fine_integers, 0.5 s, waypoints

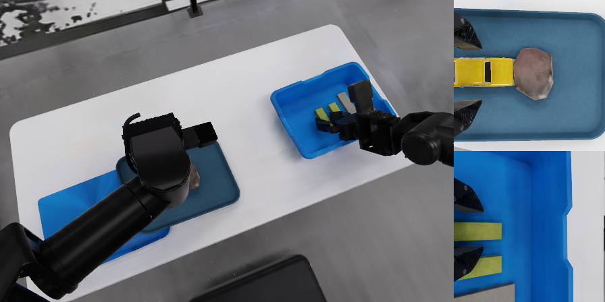R 506 -388 23, 62 4 -79, 5 -100 -1, 46. L 466 146 129, 0 18 -98, -100 -5 0, 65. Camera 237 48 817, 33 -12 -94, -35 -94 0
50598,-38754,2318,-29453,-617,-10213,4597,46647,14557,12927,-21790,20774,1897,6494

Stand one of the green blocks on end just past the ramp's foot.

50751,-38883,2055,-29529,-652,-10189,0,45381,17023,19080,-21405,22155,-705,6556
